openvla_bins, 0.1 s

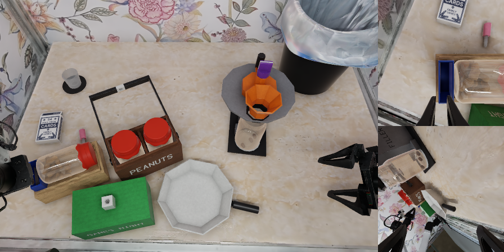R 319 117 606, -71 7 70, 37 88 29, 92. L -385 115 616, -14 13 98, 93 -32 18, 17. Camera 710, -2 -51 -86

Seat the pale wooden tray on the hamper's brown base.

128 128 128 128 128 128 250 128 128 128 128 128 128 43
